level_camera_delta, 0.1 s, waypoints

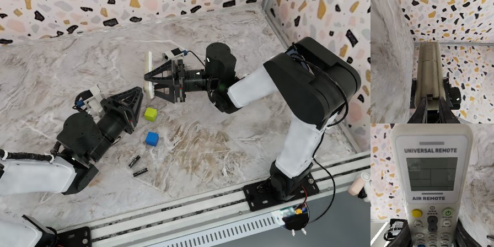R -93 525 426, -100 1 -8, 1 100 -2, 48. L -121 520 391, 50 -1 87, 0 -100 -1, 17. Camera 698, 0 86 50, 100 0 0

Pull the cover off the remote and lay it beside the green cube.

R500500500501499500456 L500504501498500501499
